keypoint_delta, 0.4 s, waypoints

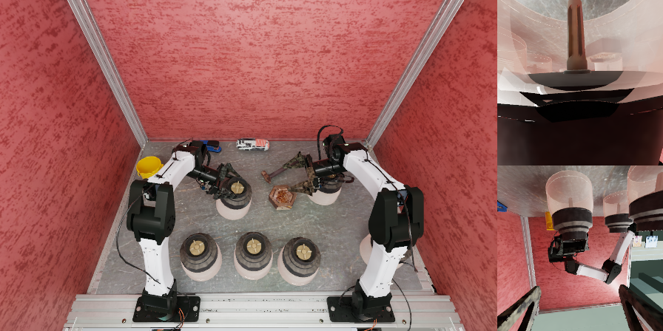R 144 658 475, -95 29 -9, 9 -3 -100, 94. L -33 720 474, 89 44 -14, 18 -6 98, 76. Camera 882, 1 78 62, 100 -1 0

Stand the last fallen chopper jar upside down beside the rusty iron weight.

R455536529497511473517512485 L504520496510467476518460513
